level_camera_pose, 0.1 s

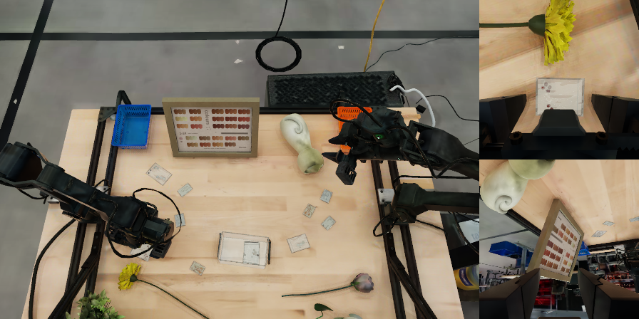R 218 797 382, -67 67 32, -43 0 -90, 36. L -303 1028 170, -10 97 -24, -94 -1 35, 79. Camera 1047, -1 91 40, 100 1 0
R554699345433567532457500410036 L424757293490597476406499535079

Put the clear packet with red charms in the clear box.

R555699345433567532456500410036 L424758293490597476406499535080
